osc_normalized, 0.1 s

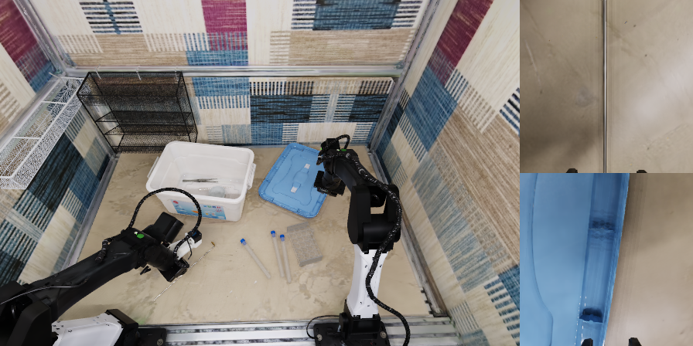R 450 -312 67, 21 -9 -97, -39 -92 0, 22. L 190 185 59, 13 -16 -98, -71 -70 2, 33. Camera -122 -53 886, 63 -2 -77, -3 -100 0

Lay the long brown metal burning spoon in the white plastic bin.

[0.000, 0.000, 0.000, 0.000, 0.000, 0.000, 0.53, 0.000, 0.000, 0.000, 0.000, 0.000, 0.000, 0.29]
